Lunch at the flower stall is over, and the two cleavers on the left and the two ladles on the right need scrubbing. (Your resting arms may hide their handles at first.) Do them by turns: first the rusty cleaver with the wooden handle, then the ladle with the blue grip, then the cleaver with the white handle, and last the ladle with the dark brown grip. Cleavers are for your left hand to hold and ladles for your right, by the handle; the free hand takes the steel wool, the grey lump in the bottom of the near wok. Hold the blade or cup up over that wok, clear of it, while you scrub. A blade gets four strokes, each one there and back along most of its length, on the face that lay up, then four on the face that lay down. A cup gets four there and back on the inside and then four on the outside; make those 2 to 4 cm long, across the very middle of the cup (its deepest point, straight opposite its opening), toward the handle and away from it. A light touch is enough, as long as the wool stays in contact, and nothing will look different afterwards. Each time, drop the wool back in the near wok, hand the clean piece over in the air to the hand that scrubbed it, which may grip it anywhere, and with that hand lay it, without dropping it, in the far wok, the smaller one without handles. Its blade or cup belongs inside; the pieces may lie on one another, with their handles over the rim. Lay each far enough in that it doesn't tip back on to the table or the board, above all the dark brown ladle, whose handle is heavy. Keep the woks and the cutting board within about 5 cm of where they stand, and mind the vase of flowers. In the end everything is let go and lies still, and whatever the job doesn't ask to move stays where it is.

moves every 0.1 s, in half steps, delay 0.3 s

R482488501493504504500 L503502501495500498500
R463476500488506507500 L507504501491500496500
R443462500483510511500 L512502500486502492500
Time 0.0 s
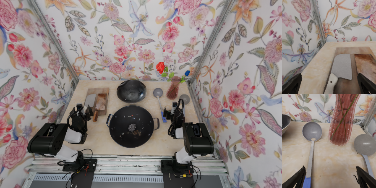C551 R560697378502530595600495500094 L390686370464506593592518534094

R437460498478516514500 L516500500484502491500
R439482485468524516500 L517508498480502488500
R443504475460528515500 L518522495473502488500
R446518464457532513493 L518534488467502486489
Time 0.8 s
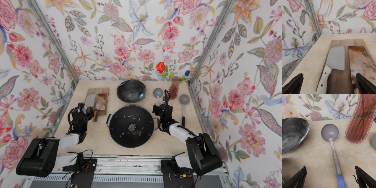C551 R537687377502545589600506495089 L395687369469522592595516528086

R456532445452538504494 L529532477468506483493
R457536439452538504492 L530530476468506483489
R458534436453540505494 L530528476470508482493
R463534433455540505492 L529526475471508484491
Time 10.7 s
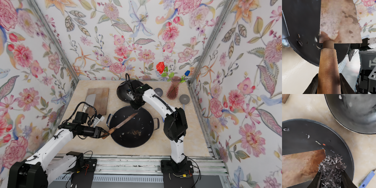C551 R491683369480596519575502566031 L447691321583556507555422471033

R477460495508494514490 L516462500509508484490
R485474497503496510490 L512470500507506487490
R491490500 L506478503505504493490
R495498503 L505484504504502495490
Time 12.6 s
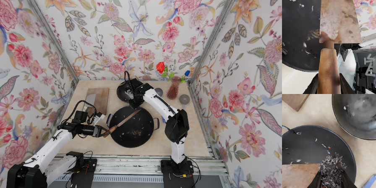C551 R487677368472594522572505569030 L451684321588546506545418465033

R505518484505502502490
R514524476503502501490 L499502498
R518508474505502502490 L498502496501502502490
R508488473506506503490 L488496491503500501490
R502486467505508502490 L479488487506500499490
R479486450503506501490 L484488495506498499490
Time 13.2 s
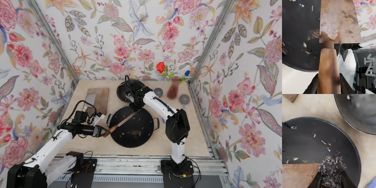C551 R489684365475595518572506569030 L451684321588547506545418465033

R462486436 L493488508506496499490
R460488431497506499490 L502490517505496497490
R457488430497508499490 L511492528504496498490
R456488433496510497490 L519496538504494498490
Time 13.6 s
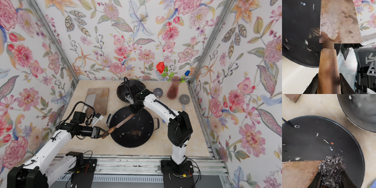C551 R487683361474594521572505569030 L449684320588548506547419463033

R455486431496510497490 L523500546502494499490
R451484431497506499490 L524498548504494498490
R449488432499504498490 L525498546504494498490
R451494440 L525494541504494500490
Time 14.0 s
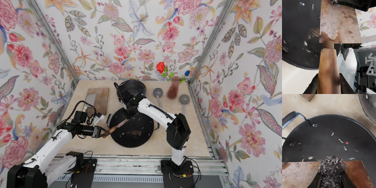C551 R477683351473594520571505570030 L450685321588548505546419464033

R493500483501502497490 L507492517504496500490
R534502525501502497490 L489492492502498499490
R555502545 L479492482
R567504552 L474492473
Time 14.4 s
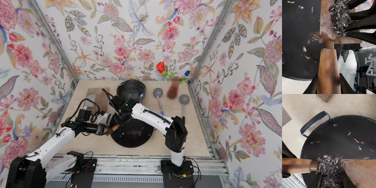C551 R467680340472594520569506572030 L454685324588547504546419464033

R566502546 L474492466501502497490
R567500543501492502490 L473492464
R568500545501494502490 L475488471502502495490
R570500548501498502490 L478482476502500492490
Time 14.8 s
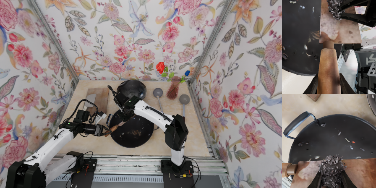C551 R475682349475595521572504569030 L452685322587549506547420463033

R565504544500500500490 L480476481504500491490
R524496498498500501490 L498480501504500491490
R485488456498500501490 L514488522502498492490
R464486435497500499490 L523494529500498491490
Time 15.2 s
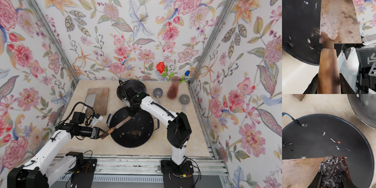C551 R485684359475594521573504568030 L447685319586550507549421464033

R454486425 L527496537501496493490
R456486428496508497490 L527498540499494494490
R455486431496510497490 L527500540500494496490
R452482430497506499490 L525502541501494497490
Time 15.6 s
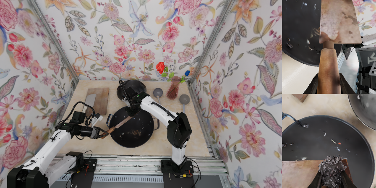C551 R480683355474594520571505570030 L449685320587549507548420463033

R451486431 L524502539501494497490
R454492437498504496490 L524502535
R494498481501502497490 L504500511502496499490
R535504522501500497490 L487500489500498500490
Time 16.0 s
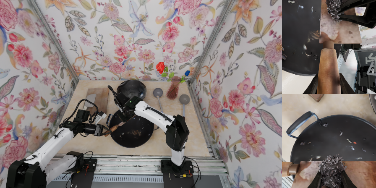C551 R472681346473594520571506570030 L453685323588548505546419463033

R555504543 L479500478
R569504551 L474498469
R568500545 L473498464499502498490
R569498542501494502490 L473498463
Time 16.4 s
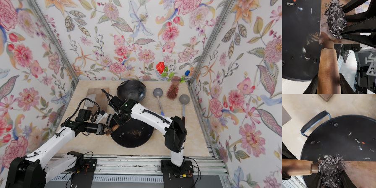C551 R469681343473594520570505571030 L454685324588548505546419463033

R570500544501496502490 L474494469499502494490
R571502545500498500490 L477486474502500492490
R564504542500498500490 L479478479504500491490
R522496499498500501490 L497484499504498491490
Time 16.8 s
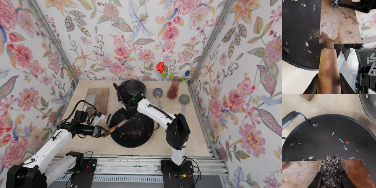C551 R480683353475595521572504569030 L449685320587550506548421463033

R483490457498500501490 L515490519500498491490
R464486435497502499490 L523494529500498491490
R452488426 L527496536500496491490
R457488430496508497490 L527500537499494494490
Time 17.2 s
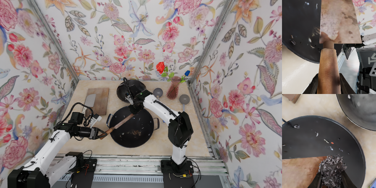C551 R487683361475594522574504567030 L446685319586550508549421463033

R456488433496508497490 L528502539500494496490
R451484431497506499490 L527502540500494496490
R449486432497504499490 L524504539499494498490
R452492438498504496490 L522506536
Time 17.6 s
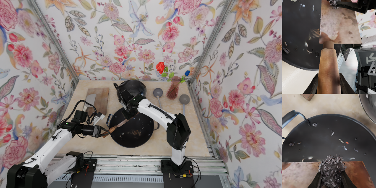C551 R477683351474594520572505570030 L451684321587548506547420463033

R494498481498502496490 L503504510500496500490
R537504521501502497490 L486500487500498500490
R557502542 L479500475
R569504551 L474498466
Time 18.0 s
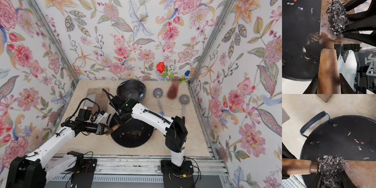C551 R466680340472594519569506572030 L455685325588547504546419463033

R568498545503496501490 L473500464498502496490
R570496544501492502490 L473500463
R570498544501494502490 L474496469499502494490
R571502545500498500490 L476488472502500492490
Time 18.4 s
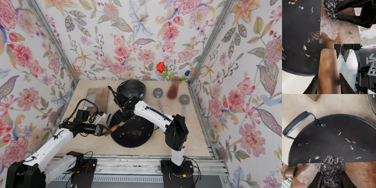C551 R476683350475594521572504569030 L451684322587549507547420462033

R565504539498500501490 L480482477504500491490
R524494498498500501490 L498486496502498492490
R485486456498500501490 L516494516498498492490
R462484436497500499490 L522498527498498492490
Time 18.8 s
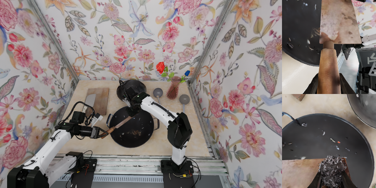C551 R485684359475594521573504568030 L447684319586550508549421463033

R452484426 L527500536499496494490
R455486431496508497490 L527502537497494495490
R454486434496510497490 L526504538500492496490
R449484432499506498490 L524504539501492497490
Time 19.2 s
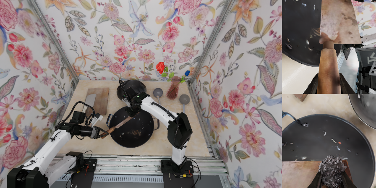C551 R482684356474594520572505570030 L448684320587549507548421462033

R447488433499504498490 L523506538499494498490
R452494438 L523508533
R494500481498502496490 L504506511497496499490
R538504523501502497490 L486502487500498500490
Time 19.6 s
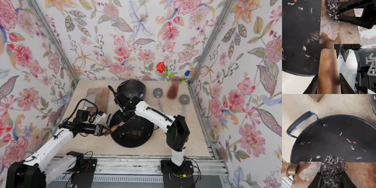C551 R472681346472594521571505570030 L453684323588547506546420462033

R558502543 L479502475
R571504550 L473500467
R567498543 L473500463498502496490
R568496540501492502490 L472502461495502496490
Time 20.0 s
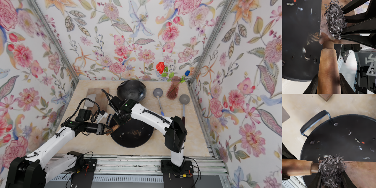C551 R469681343473594520571505571030 L454684324588548505546419463033

R569500542501492502490 L474496466497502495490
R573502545498496501490 L477488471501500493490
R567504538 L481482478502500492490
R536494524 L500492500498498492490
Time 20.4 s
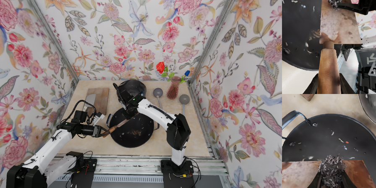C551 R480683353475594521572504569030 L449684321587549507548421463033

R508486510498496501490 L520504519493496495490
R488474520499496503490 L529506519490500494490
R483466539501498506490 L528510514490500494490
R499466535503498505490 L516518507483496498490
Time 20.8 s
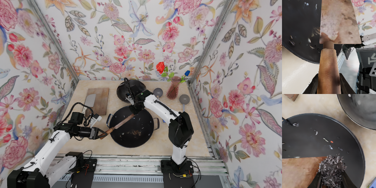C551 R489684362475594521573504568030 L446684319586550508549421463033

R521468518503498505490 L508522502478494501490
R544470492503498505490 L501526497470488500490
R553468475504498507490 L495526496466486500490
R559470454508496510490 L494516497468482495490
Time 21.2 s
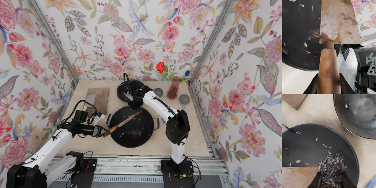C551 R487679367473593523572504569030 L450684321588548505547419464033

R560474447511496512490 L495512496468482488490
R551490444511496512490 L501504497471482481490
R538502454511496512490 L505494497476486477490
R524506469511496512490 L510486497483490477490
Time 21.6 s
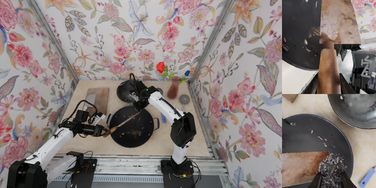C551 R497678363473594522573505568030 L450686321587548504548416475033

R512508477510496510490 L514480497488496475490
R507506484510496510490 L516482496489500476490
R506504485510496510490 L517486493490502478490
R504502486510496510490 L517488493491502480490
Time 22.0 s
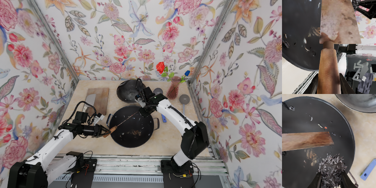C551 R505681355471593523572505569030 L451685322590543506544411486033

R501496490510498510490 L513492491493502483490
R499496494509498509490 L514492488494506485490
R497498495508498510490 L517490489495508487490
R497502495507498508490 L519490485494510485490
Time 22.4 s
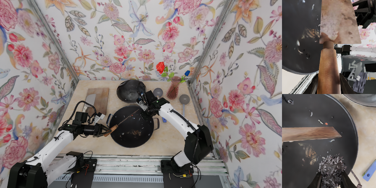C551 R506684352469592524571505570030 L453683322593536506537408488033

R496502493507498508490 L519492485494510485490
R496498493507498508490 L514496488493508488490
R495492496507498508490 L509500491494506489490
R496488497507500508490 L505502493493504492490
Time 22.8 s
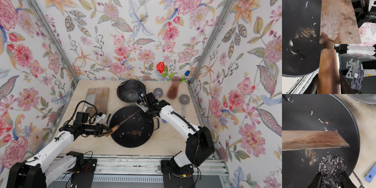C551 R507686351468592525571505570030 L455682322595532503533406487033

R497486499507500508490 L503504494494502494490
R498488496506500506490 L502506492493502495490
R498488496506500506490 L502508492493502495490
R498490496503500505490 L502506492494502497490
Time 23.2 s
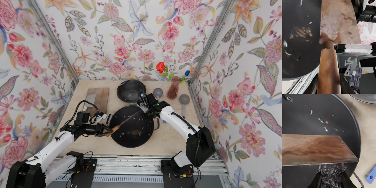C551 R507687351468591526571505570030 L456680321595530501530406486033

R497494499 L502502495
hold
hold
hold
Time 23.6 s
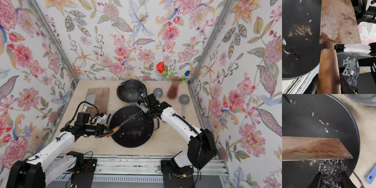C551 R507685351466590528570505571030 L456681320596528500528405489033

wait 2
R494500510
R488498520496500497490
R481494529497502499490 L499504494498502501490
R476488536500504500490 L498506488497504499490
R474486523503506501490 L488498479
